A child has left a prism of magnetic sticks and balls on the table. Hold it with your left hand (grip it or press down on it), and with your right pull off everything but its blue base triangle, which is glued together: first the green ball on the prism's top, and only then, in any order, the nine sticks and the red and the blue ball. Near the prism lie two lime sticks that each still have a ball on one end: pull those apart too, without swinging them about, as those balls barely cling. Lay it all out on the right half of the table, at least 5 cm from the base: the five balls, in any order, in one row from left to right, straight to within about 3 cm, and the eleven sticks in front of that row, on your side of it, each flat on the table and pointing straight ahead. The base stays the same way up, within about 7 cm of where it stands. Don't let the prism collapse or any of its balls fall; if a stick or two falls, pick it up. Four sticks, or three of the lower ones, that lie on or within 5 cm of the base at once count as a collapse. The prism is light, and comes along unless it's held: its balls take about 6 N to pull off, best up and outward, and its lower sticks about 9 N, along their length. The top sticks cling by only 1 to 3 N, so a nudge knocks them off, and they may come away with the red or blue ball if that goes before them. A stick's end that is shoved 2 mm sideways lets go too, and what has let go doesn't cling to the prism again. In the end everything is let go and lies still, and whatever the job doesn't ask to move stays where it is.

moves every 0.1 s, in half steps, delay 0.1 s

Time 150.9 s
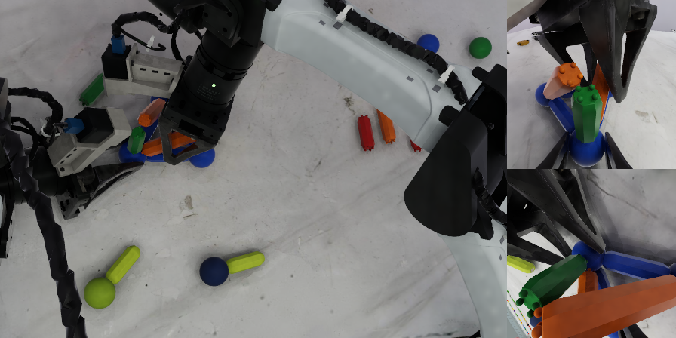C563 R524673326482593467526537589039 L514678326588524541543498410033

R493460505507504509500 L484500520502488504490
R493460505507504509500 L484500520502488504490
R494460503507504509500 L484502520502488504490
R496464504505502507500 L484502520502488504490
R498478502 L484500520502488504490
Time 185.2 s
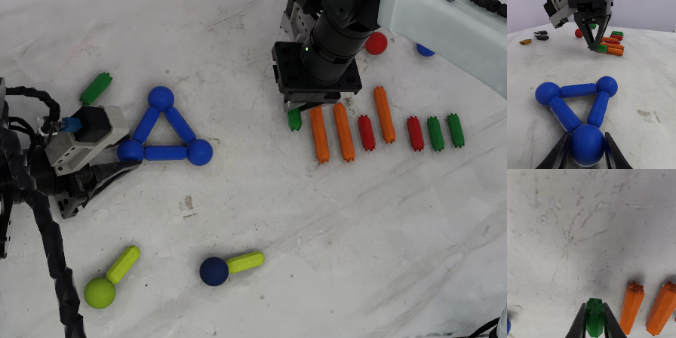C563 R564677347501600492599500513016 L514678326587524542544498410033

R517514470485504492490 L490500517502492504490
R517514472487504493490 L490500517502492504490
R517518472487504493490 L490500517502492504490
R517522472487502493490 L490500517502492504490
R517522472487502493490 L490500517502492504490
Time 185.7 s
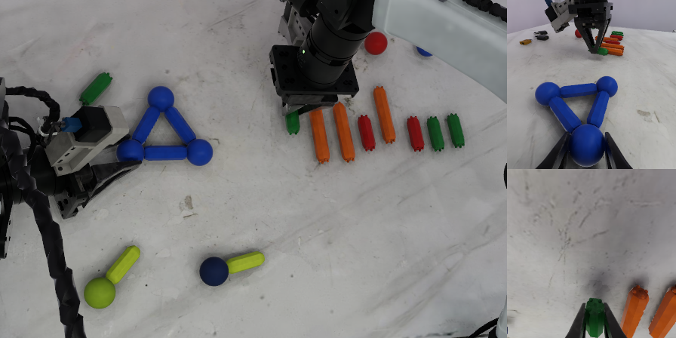C563 R564679347501600490599500513016 L514678326587524542544498410033

R517518472487502493490 L490500517502492504490
R517512472487502493490 L490500517502492504490
R517510474487502493490 L490500517502492504490
R517508472487502493490 L490500517502492504490
R517508474489502493490 L490500517502492504490
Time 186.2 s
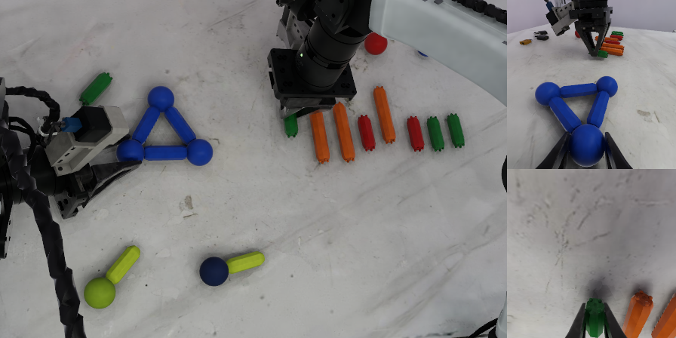C563 R564681346501599489599500513016 L514678326587524542544498410033

R515504477491502493490 L490502517502492504490
R509502487494502495490 L490500517502492504490
R503498494 L490500517502492504490
L490500517502492504490
L490500517502492504490
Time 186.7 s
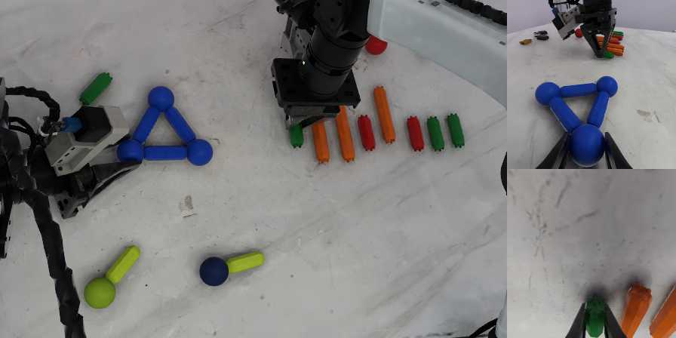C563 R566681343504599485599497512016 L514678326587524542544498410033

L490500517502492504490
L490500517502492504490
L490500517502492504490
R500500502 L495500508502496502490
R500498500 L500500500500500500490
R500500500500500502515 L500500500500500500522
R500498500500500502515 L500500502500500500522
R500500500500500500513 L500500500500500500520
L504492500
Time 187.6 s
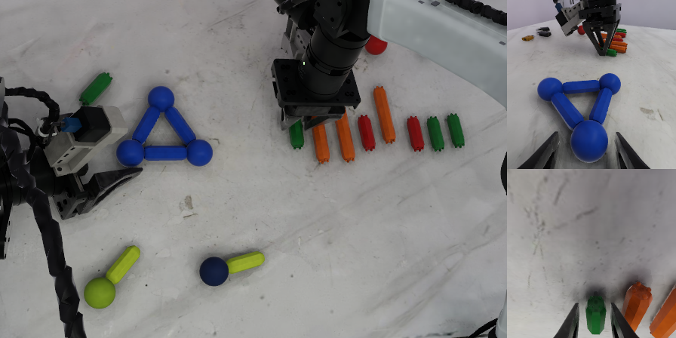C563 R566681343504599484599497511030 L513679326586526544546497411053

L504492500
L504492500
R500490500 L500480498
R500480500 L496470496
R500460500 L491444491
R500438504 L487418489504504496500
R505434490506496505500 L486412500513508495500
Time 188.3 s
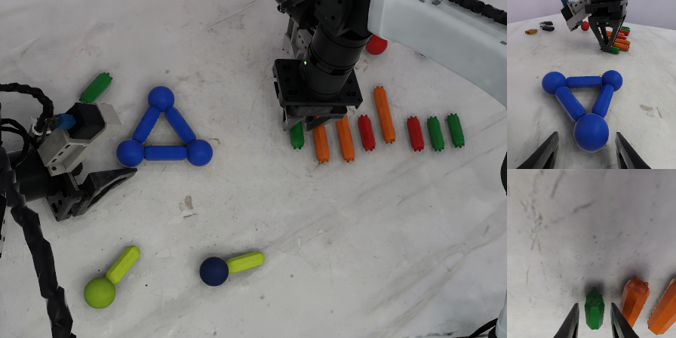C563 R566680343505598483599497511030 L510678326584529545549493413054

R515438473505492507500 L488422515517512496500
R522452460509478513500 L490444521514514498500
R518458464514464522500 L493444525516516498500
R511468473519454528500 L497440526518514502500
R504474482523450533500 L501440526518512504500
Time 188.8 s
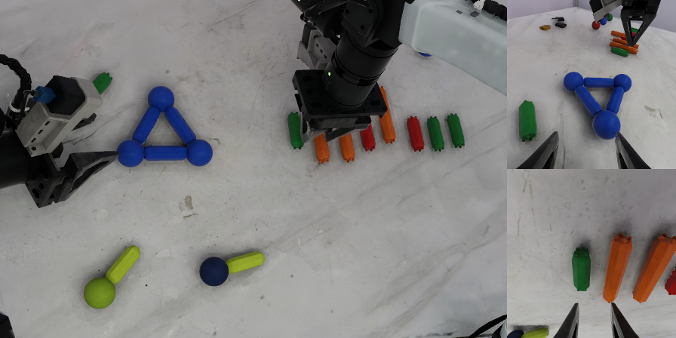C563 R571674335504599483598500520030 L504674328581534547553488416054

R499478488526446535500 L505442527513508509495
R497478488526446537500 L501448528511502513495
R495478489526444537500 L501450528508498517494
R495478489526444537500 L503450528508496517500
R495480489526444537500 L505452529508496519500
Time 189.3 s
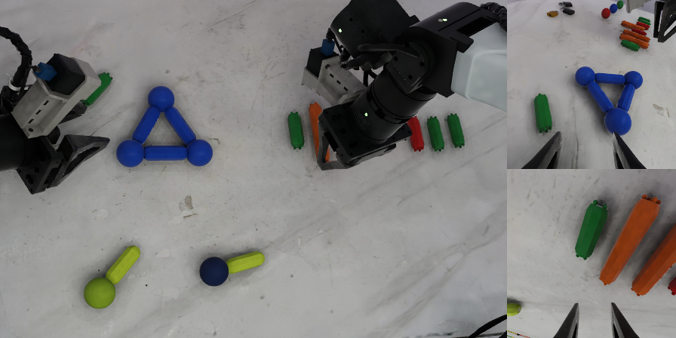C563 R575674327491599489587513548030 L502674331576545547558485420048

R496480485526444537500 L507450531508496519500
R494478485526444537505 L506448535508496519500
R494478485526444537505 L506446537508494517500
R494478485526442537500 L506446539506494517494
R496480483526442537500 L506446539506492517494
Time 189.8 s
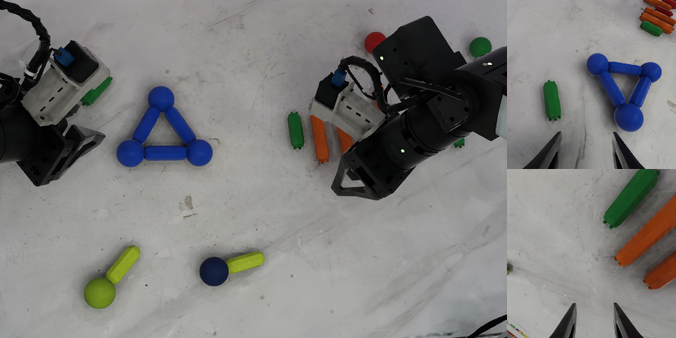C563 R579674321477597492566521572034 L500675332564562546566486427046

R496480479526442539500 L508444541506492517494
R494480477526442539500 L508442541506492515500
R494478477526442539500 L507440543506490515500
R494478477526442537500 L507440543506490515500
R495480473526442537505 L509442543506490515500
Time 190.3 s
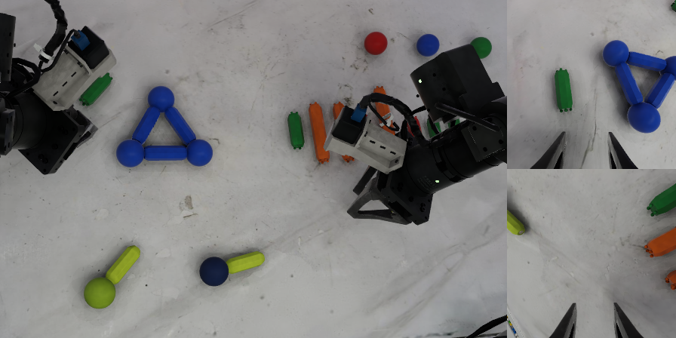C563 R582673314463592491537524590034 L497677333549576542574488434039

R497480472526440537505 L511442543506490515500
R497480468524440539500 L511446545505490513500
R497480468524440539500 L511450545505488513500
R498482462522440537500 L511458545503488512500
R501482458522440537500 L514464542500488514500
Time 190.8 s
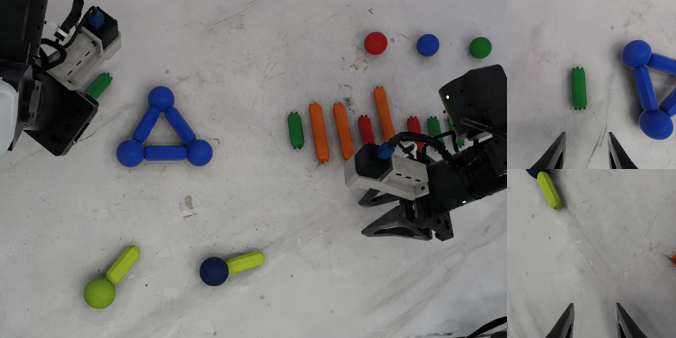C563 R585673309450586487503517598039 L495675336533586538581494442039

R501482456520444536500 L516468542503490508500
R499484458518450534500 L519468544508494505500
R496484463517456530500 L520468542510496499500
R487484470512468523500 L525466545515500496500
R482486476508478519500 L529462547519502492500
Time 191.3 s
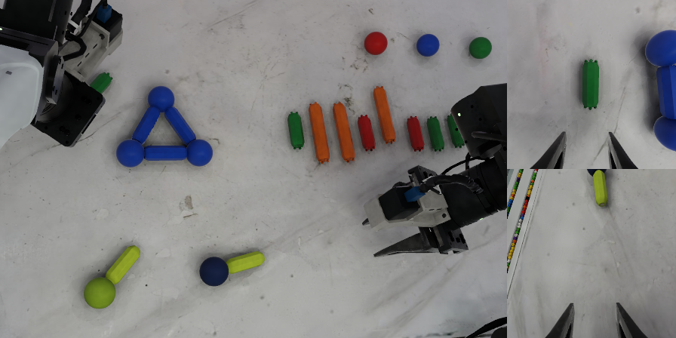C563 R587673303443579479473506596039 L493677336521593532586498449039

R478490478504486515500 L533462550521504490500
R476492479503490512500 L535462552521504490500
R474492483503492512500 L534462554521504490500
R477488489505494511500 L534456554523506488500
R483488494503498510500 L535452552523506488500
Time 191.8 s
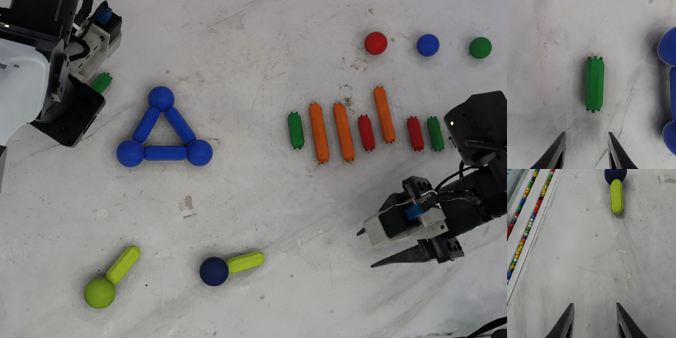C563 R585673299442578475465504594039 L493680337518594529587499450039

R486486496503500508500 L535450550525506489500
R488488497501500508500 L535450550525506489500
R488488497501500508500 L535452550524506486500
R488488497501500508500 L531454546523506488500
R490490497499500508500 L524462535517504490500
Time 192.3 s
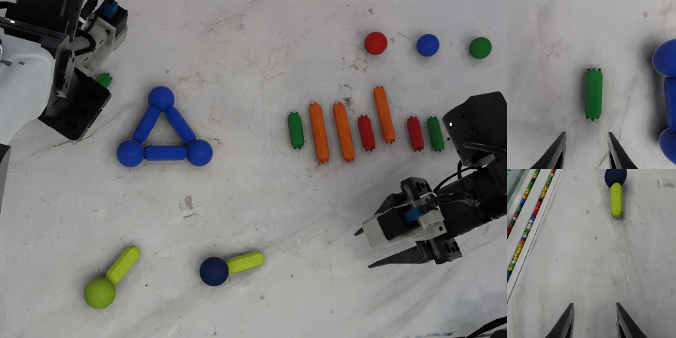C563 R584673299441577476465502594039 L495678340519592533586500449039

R492492497 L516476518511504491500
R496496498 L509484509507502495500
L504488504
L500490502
L498492500
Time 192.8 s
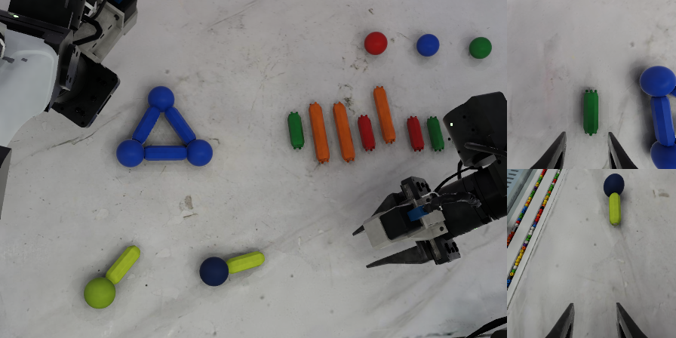C563 R583672299438575476465501594039 L497675343523590538585500448039

L498496500
hold
L498504498
L498504498
L498504498
L498504498
L498504498
L498502498
L498504498
L498504498
L498504498
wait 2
L502512502
L507522507
L511530509
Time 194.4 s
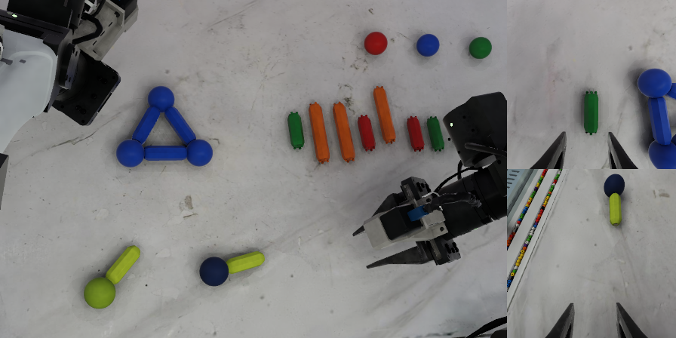C563 R583672299438575476465501594039 L498673344524589539585500448039

L513536509
L511538507
L508536505
L505534507
L505534507
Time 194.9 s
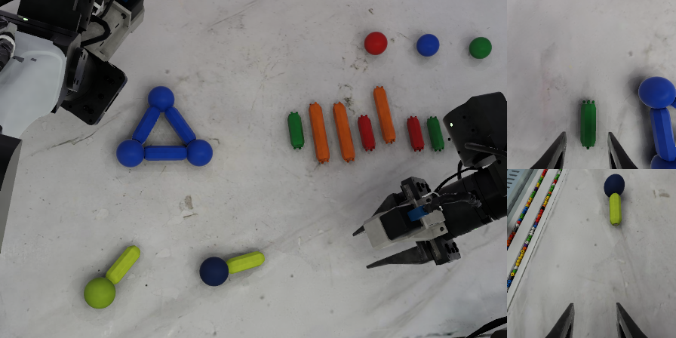C563 R583672299438575476465501594039 L500676345524588540585500448039

L504536504
L504534504
L504528502
L502526500
L502522498
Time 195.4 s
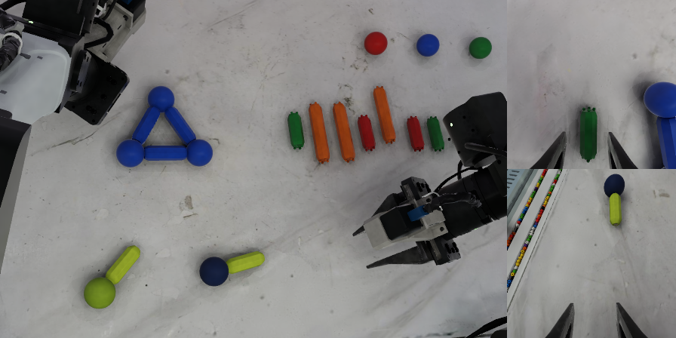C563 R583672299438575476465501594039 L500679347524588540586500448039

L500522498
L500522498
L500522496
L500520496
L500510498
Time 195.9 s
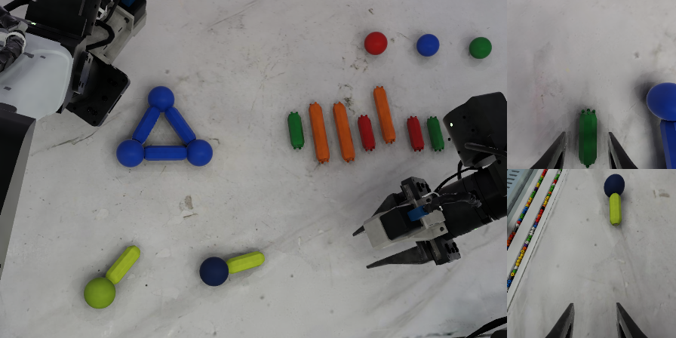C563 R583672299438575476465501594039 L500680347524589539585500448039

L500506500
L498504498
L498502498
hold
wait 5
L500502498500498500461
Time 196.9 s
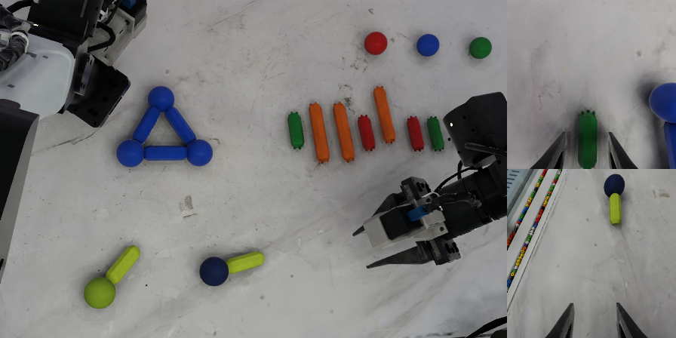C563 R583672299438575476465501594039 L500681347523589539585500448039

L500500498500498500461
L500500500500498500482
L500500500500498500485
L500500500500500500485
L500500500500500500485
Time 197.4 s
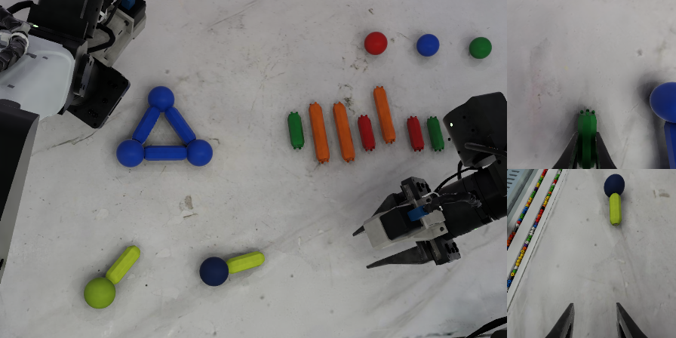C563 R583672299438575476465501594039 L500681347523589539586500449016

L500494500
L500490500
L500476500
L500464500
L504446500
L506428501
L538412504504486498490
L564402505508472499490
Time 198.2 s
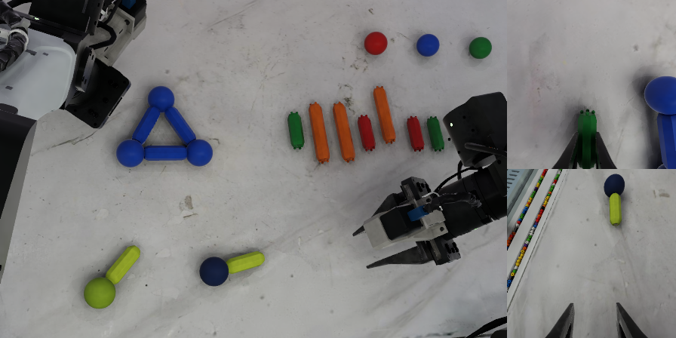C563 R583672299438575476465501594039 L501679345522591536586499449016

L584412501506462499490
L580422501504454498490
L552438506504454498490
L548448505504452498490
L554456504502450500490
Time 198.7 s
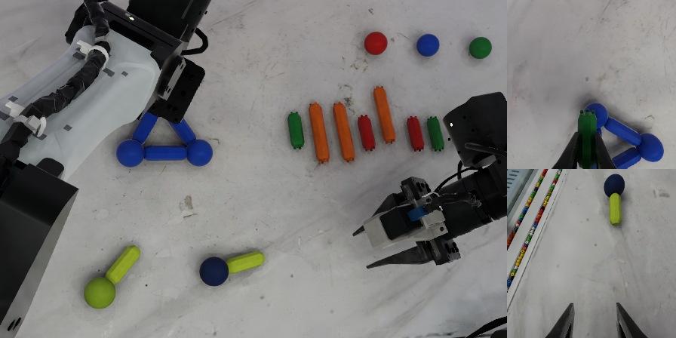C563 R583672299438575476465501594039 L518667344516590541593500464016

L552464504502456500490
L560476503502456500490
L556490500500452502490
L548492501500456504490
L556498500500454502490
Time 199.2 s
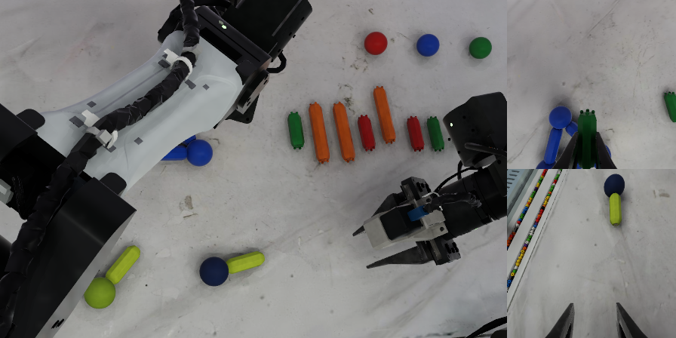C563 R583672299438575476465501594039 L533664343507589545599499486016

L555502498502452502490
L544502499502456504490
L549512497502468504490
L549518495502476504490
L553520498502484504490
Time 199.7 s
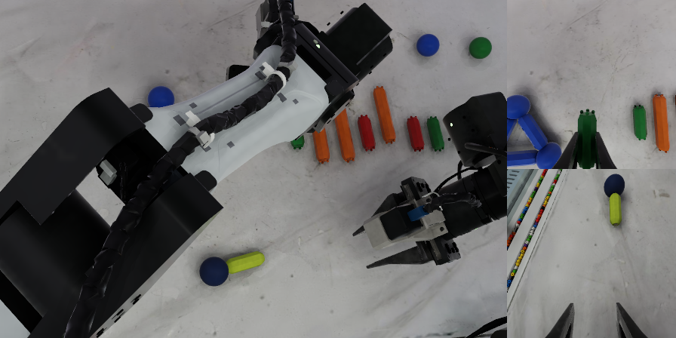C563 R583672299438575476465501594039 L547667341498589545600499507016

L547530497502488504490
L534532500502492504490
L520530504502492504490
L515522508504494504490
L513516511506496503490
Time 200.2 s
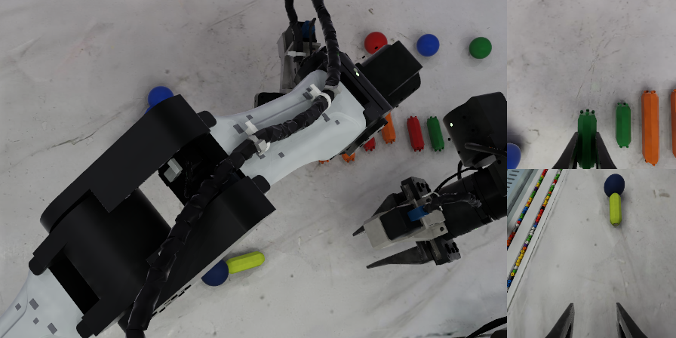C563 R583672299438575476465501594039 L556675339495590543599501511016

L509510511506498501490
L505508513506498501490
L499512512506498503490
L495516508504498504490
L492524503501498506490
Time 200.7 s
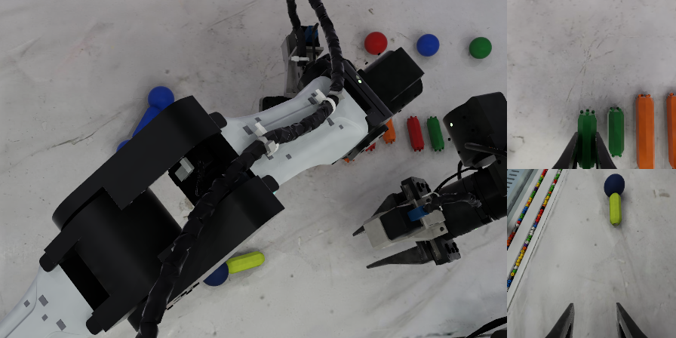C563 R583672299438575476465501594039 L558677340496589545599498512016

L490526501501498508490
L490524501501498508490
L490518501501498506490
L492512501501498506490
L492508501501498506490
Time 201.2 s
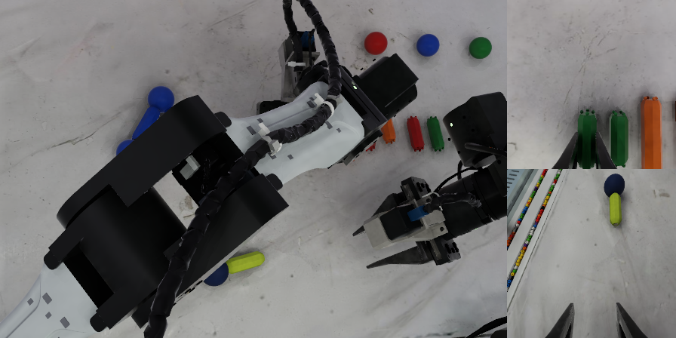C563 R583672299438575476465501594039 L558680341496589545599498512016

L492506501501500506490
L492506501501500506490
L492506501499500506490
L492506501499500506490
L492506499
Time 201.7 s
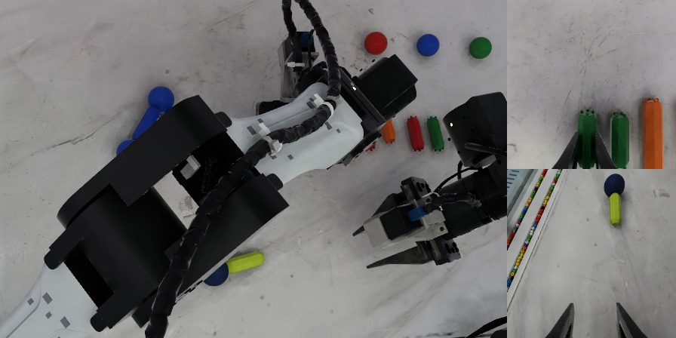C563 R583672299438575476465501594039 L558680341495589546599499513016

L494502499
L496498500
L498498500
hold
hold
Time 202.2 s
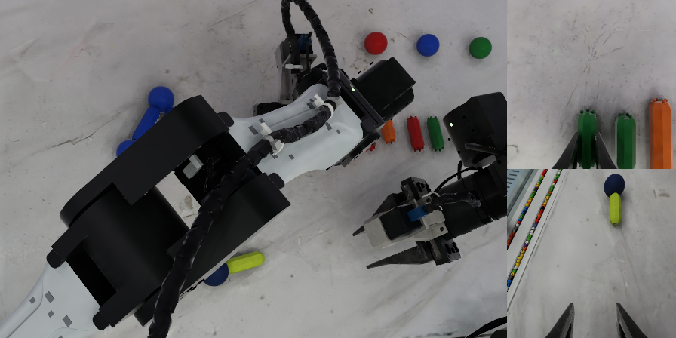C563 R583672299438575476465501594039 L557681341493589545599501513016

L502496502
L502496502
L502496502
L502496502
L502496502
L502496502
L502496502
L502496502
L502496502
L502496502
L502496502
L502496502
L502496502500500500514
L502496502500500500514
L502498502500500500513
L498504498
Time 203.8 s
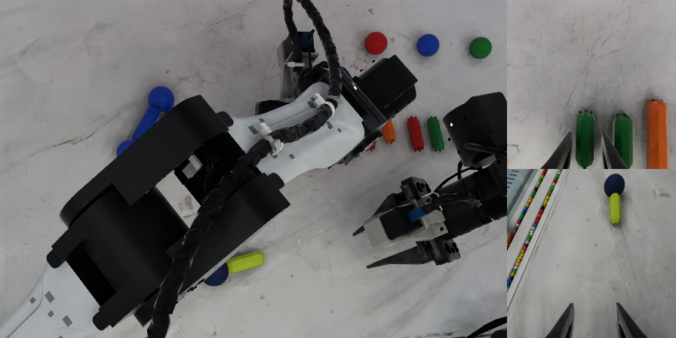C563 R583672299438575476465501594039 L557680341494589546599500513028

L496506498
L496506498
L496496498
L496486498
L498464498
L502442500
